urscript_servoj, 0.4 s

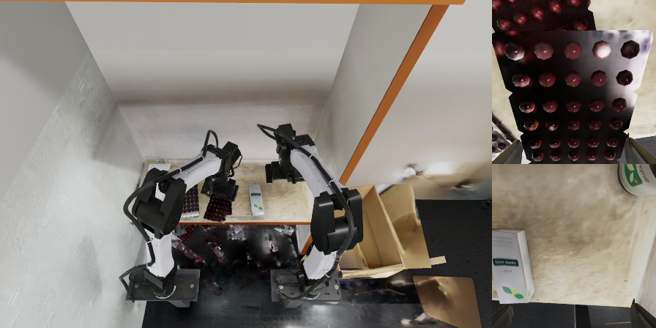R joints 13 96 79 -64 3 9, 330 -161 501, 17 -1 -99, 7 -100 2, 91. L joints -29 109 79 -62 1 -15, 297 65 427, -3 1 -100, -23 -97 0, 77. Camera -159 -25 1310, 57 0 -82, 1 -100 1
servoj([0.2247, 1.6730, 1.3810, -1.1239, 0.0555, 0.1522]) # right
rq_move(3) # right
servoj([-0.5057, 1.9023, 1.3774, -1.0813, 0.0146, -0.2692]) # left
rq_move(40) # left

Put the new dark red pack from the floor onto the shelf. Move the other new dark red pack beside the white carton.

servoj([0.2148, 1.6363, 1.3695, -1.1278, 0.0389, 0.1341]) # right
rq_move(0) # right
servoj([-0.4491, 2.0060, 1.5072, -1.1008, 0.0071, -0.4636]) # left
rq_move(71) # left
